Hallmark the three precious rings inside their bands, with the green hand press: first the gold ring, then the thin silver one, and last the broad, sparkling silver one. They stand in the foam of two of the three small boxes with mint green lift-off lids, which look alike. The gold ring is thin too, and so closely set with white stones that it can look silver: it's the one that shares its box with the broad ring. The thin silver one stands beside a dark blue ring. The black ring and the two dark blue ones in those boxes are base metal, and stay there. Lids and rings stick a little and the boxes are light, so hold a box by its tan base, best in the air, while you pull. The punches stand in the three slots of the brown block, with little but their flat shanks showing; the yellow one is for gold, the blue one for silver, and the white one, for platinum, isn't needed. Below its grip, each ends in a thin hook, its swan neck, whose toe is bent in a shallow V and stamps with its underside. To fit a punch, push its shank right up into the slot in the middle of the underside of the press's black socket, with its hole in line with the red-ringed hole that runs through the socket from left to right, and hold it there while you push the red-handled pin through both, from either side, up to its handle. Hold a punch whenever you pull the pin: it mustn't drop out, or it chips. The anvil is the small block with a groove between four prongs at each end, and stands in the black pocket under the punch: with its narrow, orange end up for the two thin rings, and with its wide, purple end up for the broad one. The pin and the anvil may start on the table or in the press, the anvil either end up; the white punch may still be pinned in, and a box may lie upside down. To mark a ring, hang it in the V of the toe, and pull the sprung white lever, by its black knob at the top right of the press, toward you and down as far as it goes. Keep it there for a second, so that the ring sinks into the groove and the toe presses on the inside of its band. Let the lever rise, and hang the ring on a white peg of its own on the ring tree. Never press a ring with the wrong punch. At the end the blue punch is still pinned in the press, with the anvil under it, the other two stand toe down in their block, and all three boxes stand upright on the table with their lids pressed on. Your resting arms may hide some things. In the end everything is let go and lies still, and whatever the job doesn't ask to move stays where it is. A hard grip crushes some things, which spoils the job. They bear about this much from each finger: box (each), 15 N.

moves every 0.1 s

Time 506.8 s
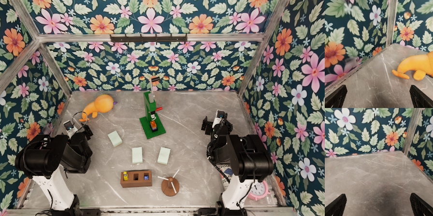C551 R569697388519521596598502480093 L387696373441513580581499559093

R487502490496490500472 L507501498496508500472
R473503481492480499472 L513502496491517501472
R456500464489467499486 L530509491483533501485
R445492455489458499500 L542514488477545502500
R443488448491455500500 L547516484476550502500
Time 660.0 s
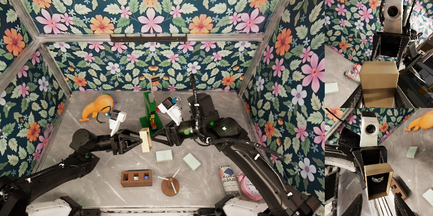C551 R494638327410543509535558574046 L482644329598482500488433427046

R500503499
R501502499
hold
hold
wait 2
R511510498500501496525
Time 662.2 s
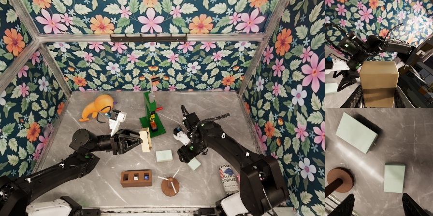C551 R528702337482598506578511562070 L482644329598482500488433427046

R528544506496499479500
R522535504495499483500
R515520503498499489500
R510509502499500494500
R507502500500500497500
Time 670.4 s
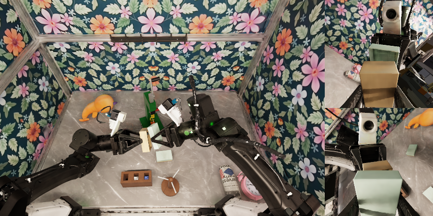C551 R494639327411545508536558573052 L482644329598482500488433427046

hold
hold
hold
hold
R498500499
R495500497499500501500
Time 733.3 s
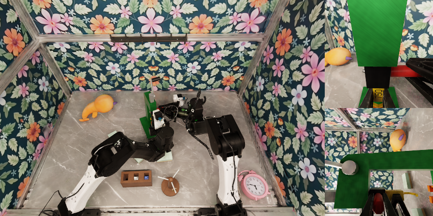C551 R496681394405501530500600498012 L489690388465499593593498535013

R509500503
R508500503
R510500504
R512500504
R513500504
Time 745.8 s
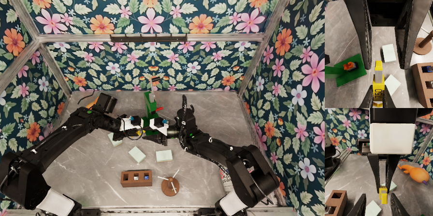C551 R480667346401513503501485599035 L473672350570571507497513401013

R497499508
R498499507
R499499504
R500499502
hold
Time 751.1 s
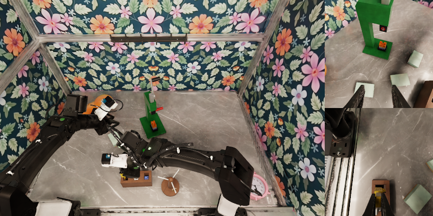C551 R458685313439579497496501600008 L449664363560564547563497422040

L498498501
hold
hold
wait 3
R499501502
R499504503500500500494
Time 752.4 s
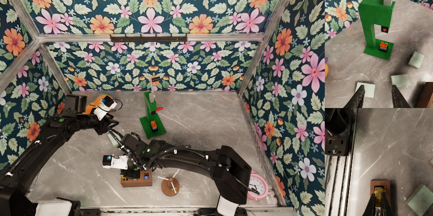C551 R458691313440580497497501600008 L448664363560564548564498423040

R502517500
R500507501
R500504501
R502505500
R503506499
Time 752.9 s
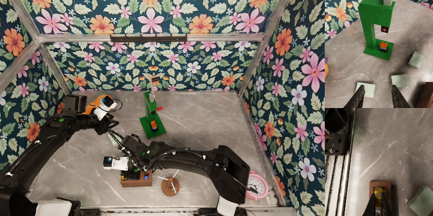C551 R458694314440580497497501600008 L448664363560564548564498423040

R503505499
R502503499
hold
hold
hold
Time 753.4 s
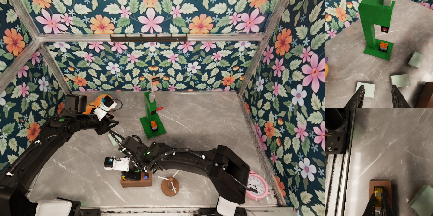C551 R458695314440580497497501600008 L448664363560564548564498423040

hold
hold
R500500500
R500501500
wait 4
R500502500
R500504500
R500505500
R499506500
R499505500
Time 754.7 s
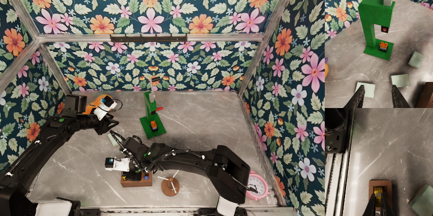C551 R459696314440580497497501600008 L448664363560564548564498423040

R499504500
R500503500
R500503500
R500504500
R500503499
R500503499
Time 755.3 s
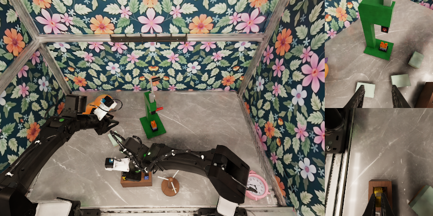C551 R458696314440580497497501600008 L448664363560564548564498423040

hold
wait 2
R500506500498500500494
R500510501497500500494
R500513503493500499494
R500511505491500500494
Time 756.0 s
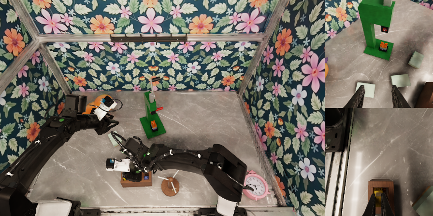C551 R459699314440580495497504600008 L448664363560564548564498423040

R499508506490500500494
R499502504493500500494
R499500503493500500494
R499500503492500500494
R498502504491500499494
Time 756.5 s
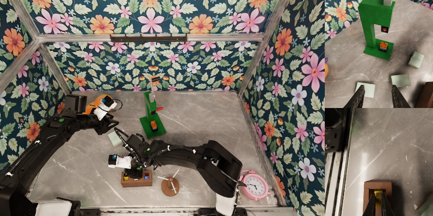C551 R459703316440578486497515599008 L448664363560564548564498423040

R498503503492500499494
R499503502494500499494
R500502501497500498494
R500502500
hold
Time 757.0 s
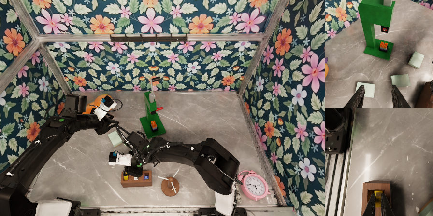C551 R458703317439577482497520598008 L448664363560564548564498423040

R500502500
R500502501
R501502500
hold
R501502500
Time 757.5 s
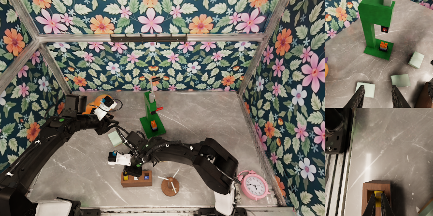C551 R458703317440578481497521598008 L448664363560564548564498423040

R501502501
R501502501
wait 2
R501502500500501500527
R501502500500501500527
R501501500500500500519
R500497500
R500495499
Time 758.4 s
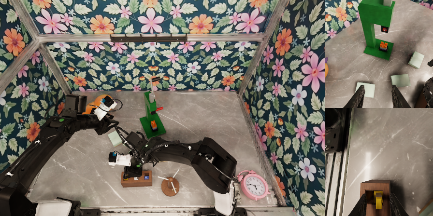C551 R459705317441579481498521598033 L448664363560564548564498423040

R500495499
R507486500
R515476503
R521472504501500499500
R523468504502501498500
R527475498505502491500
R531482496509503485500
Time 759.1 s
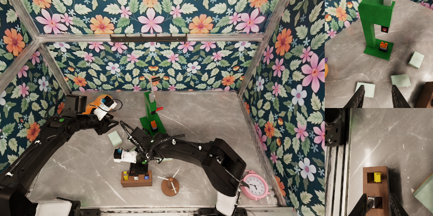C551 R467700318446583484502521598033 L448664363560564548564498423040

R534483494515504478500
R534481491520503473500
R532482491523502469500
R533486494525502466500
R531493498524502466500
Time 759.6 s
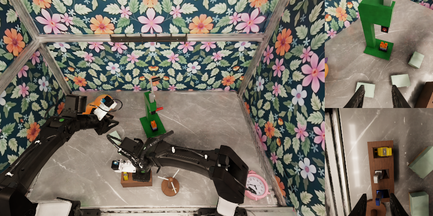C551 R475695312476597505504496600033 L448664363560564548564498423040

R528501499523501466500
R522507501518501471500
R518507501515501476500
R513499504510501485500
R508494505507501492500
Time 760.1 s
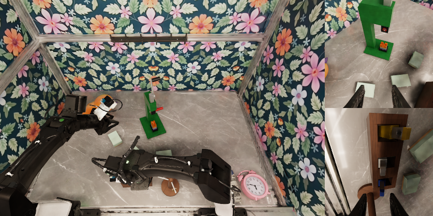C551 R480699310503598521498479598033 L448664363560564548564498423040

R506493505505501496500
R503493504504501498500
R502494503503501498500
R501494502
R501495502
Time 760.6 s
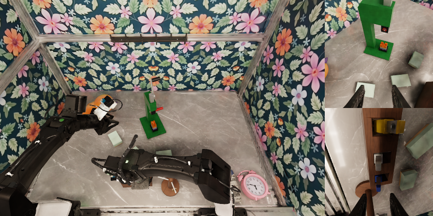C551 R481698311506597524498476597033 L448664363560564548564498423040

R500498501
hold
hold
hold
hold
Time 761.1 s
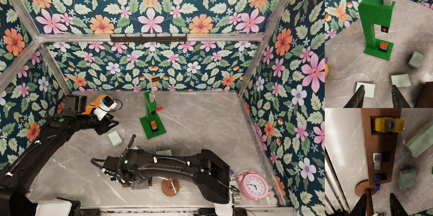C551 R481697311508597525498475597033 L448664363560564548564498423040

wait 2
R500509502500499501500
R500518503
R502526505
R504529506
R503522505
R502514504
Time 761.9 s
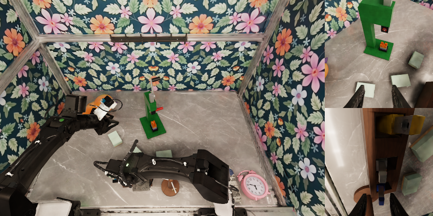C551 R482704312507597525498475597033 L448664363560564548564498423040

R501508504
R502506503
R504506502
R505506502
R505505502
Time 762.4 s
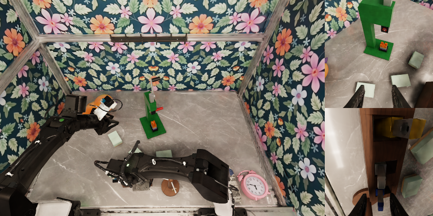C551 R481705312506597525498475597033 L448664363560564548564498423040

R503502501
hold
hold
hold
R500499499499499500467
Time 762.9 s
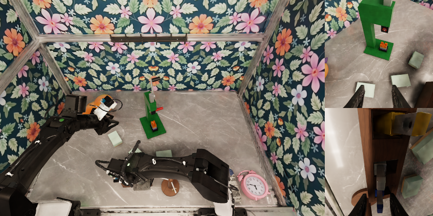C551 R482706313507597525497475597023 L448664363560564548564498423040

R500499499499499500467
R500499499499500500488
R500499498499500500493
R500499498499500500493
R500499498499500500493
R500499498
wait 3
R500496501495500500493
R499492504491500500493
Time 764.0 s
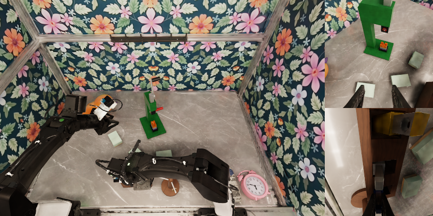C551 R482705313507597523497477597008 L448664363560564548564498423040

R498489506487500500493
R496488507486499499493
R497490507486498498493
R497491506486498498493
R497485504489498499493
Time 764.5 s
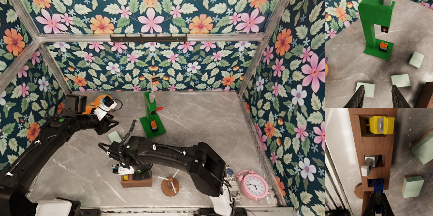C551 R481700316507600506499495600008 L448664363560564548564498423040

R498479503492498500493
R501475501496498505493
R504474500497498509493
R508474500498498511493
R509469500500499514493
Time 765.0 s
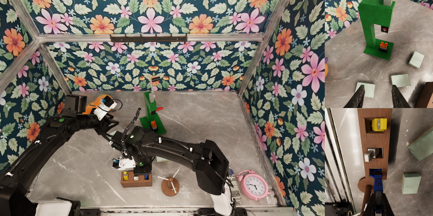C551 R483692317501600499498501600008 L448664363560564548564498423040

R505476500501499511493
R500487500501498508493
R497496501501498504493
R497501502
R497500503
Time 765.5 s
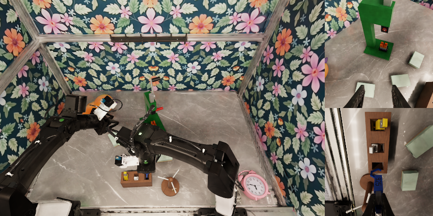C551 R484687316495600498497501600008 L448664363560564548564498423040

R497500503
R498500503
R499499502
R499499501
R499498501
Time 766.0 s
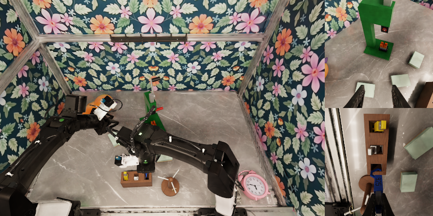C551 R483687317494600499496501600008 L448664363560564548564498423040

R500498501
R501498500
R501498500
R501491500
R501483500
R501481502499505502493
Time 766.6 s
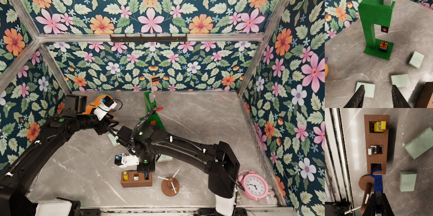C551 R484687317493600499496501600008 L448664363560564548564498423040

R501480505498509503493
R503485509494520505493
R503486512490529507493
R504487519488537510493
R504487523486541512493
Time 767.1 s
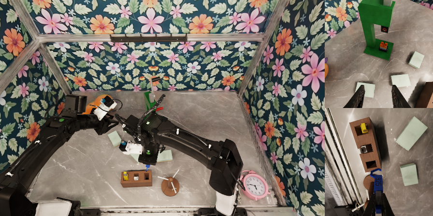C551 R485682322488599495520507598008 L448664363560564548564498423040

R505488526486544512493 L508501503508495503500
R505490526485544512493 L515502507516489506500
R505494526485544512493 L525500506526482507500
R507496526484544512493 L530493508535477505500
R508496526483544512493 L530490507537474502500
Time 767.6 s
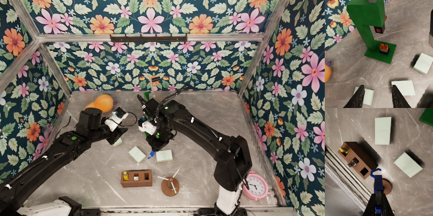C551 R492680335470595491570529565008 L460670357551558563568517429040

R507494527483544512493 L528488505537474498500
R505494528482543512493 L526486502536473495500
R503494528481543512493 L524486498535473493500
R498497532480539512493 L525490495532473494500
R494501535479536511493 L525494492530474494500
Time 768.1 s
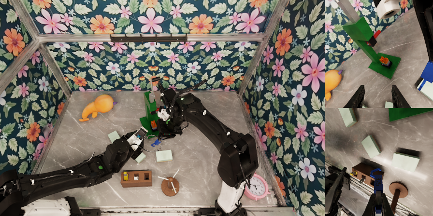C551 R497677348454589493588547513008 L477677350538533587576542451040

R490506533482528509493 L526500494527474496500
R488509532485521507493 L526506496525475498500
R488506521490513505493 L521508501520478499500
R490502513494507504493 L520503505516481497500
R491500508497504503493 L510488506513485493500
